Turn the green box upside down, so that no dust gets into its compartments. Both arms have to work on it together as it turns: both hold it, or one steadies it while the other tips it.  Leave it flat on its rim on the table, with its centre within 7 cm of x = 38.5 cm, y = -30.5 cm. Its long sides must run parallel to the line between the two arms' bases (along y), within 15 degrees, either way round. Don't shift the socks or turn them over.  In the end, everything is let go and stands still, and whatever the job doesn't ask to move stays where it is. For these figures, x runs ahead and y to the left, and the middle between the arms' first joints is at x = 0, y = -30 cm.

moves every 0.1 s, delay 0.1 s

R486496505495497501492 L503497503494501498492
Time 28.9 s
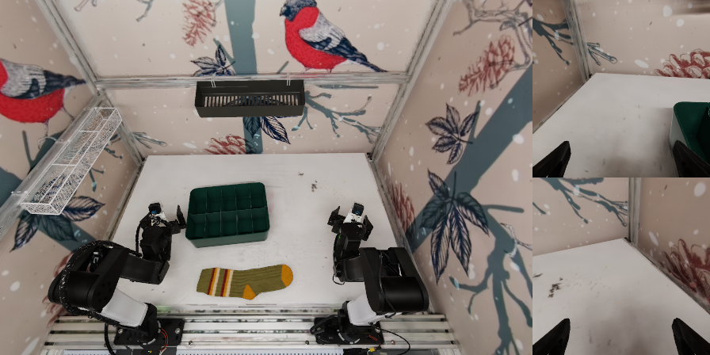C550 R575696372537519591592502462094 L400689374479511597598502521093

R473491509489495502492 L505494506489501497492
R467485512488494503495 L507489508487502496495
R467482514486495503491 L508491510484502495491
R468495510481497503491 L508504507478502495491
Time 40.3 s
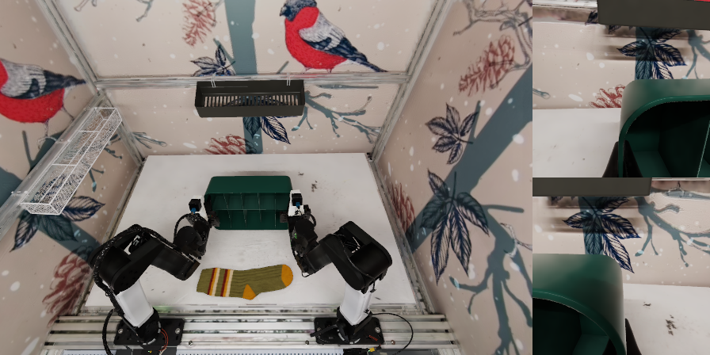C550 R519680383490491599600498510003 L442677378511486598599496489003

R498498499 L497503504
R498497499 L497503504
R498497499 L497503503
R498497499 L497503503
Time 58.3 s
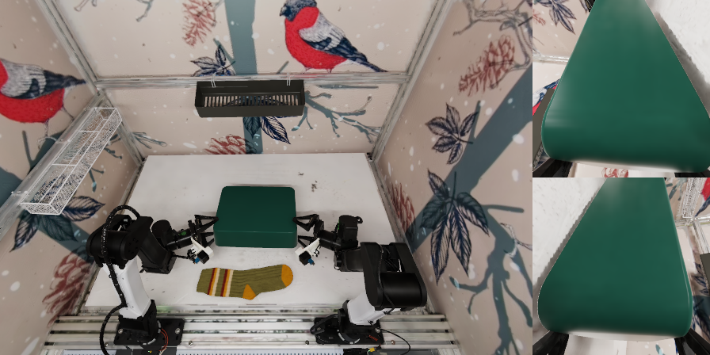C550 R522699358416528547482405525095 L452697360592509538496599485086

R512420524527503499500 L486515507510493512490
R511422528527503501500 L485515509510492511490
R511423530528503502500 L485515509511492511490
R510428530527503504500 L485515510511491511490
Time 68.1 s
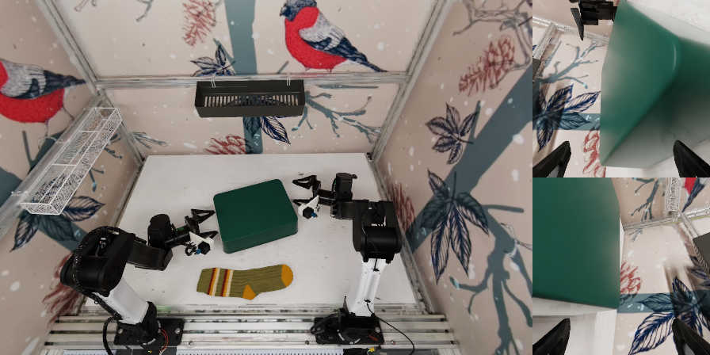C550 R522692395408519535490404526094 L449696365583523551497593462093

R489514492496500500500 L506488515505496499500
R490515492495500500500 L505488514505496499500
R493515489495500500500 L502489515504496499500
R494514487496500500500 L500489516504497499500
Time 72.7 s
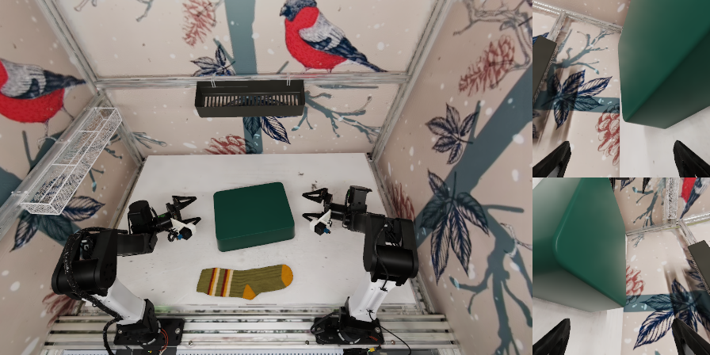C550 R530690378408520534490405530094 L432688375582520554500594466093

hold
hold
hold
hold
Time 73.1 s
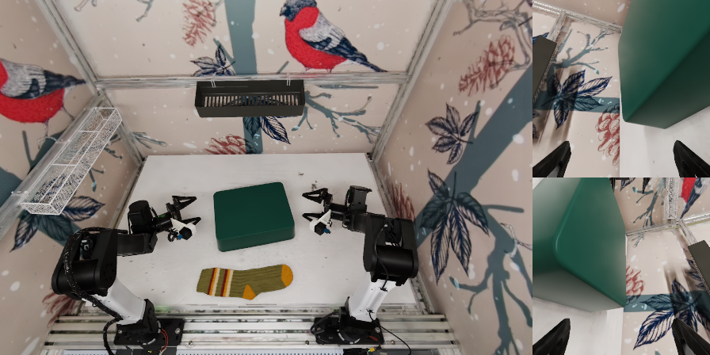C550 R530690378408520534490405530094 L432688375582520554500594466093

hold
hold
hold
hold
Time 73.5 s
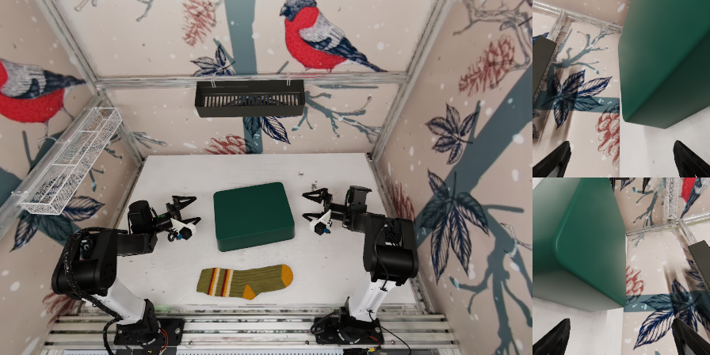C550 R530690378408520534490405530094 L432688375582520554500594466093

hold
hold
hold
hold
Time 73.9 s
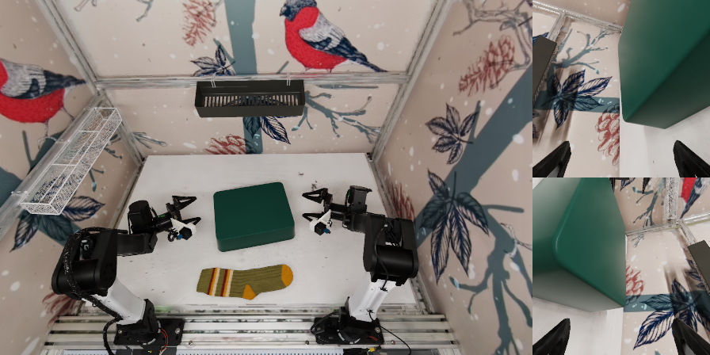C550 R530690378408520534490405530094 L432688375582520554500594466093

done
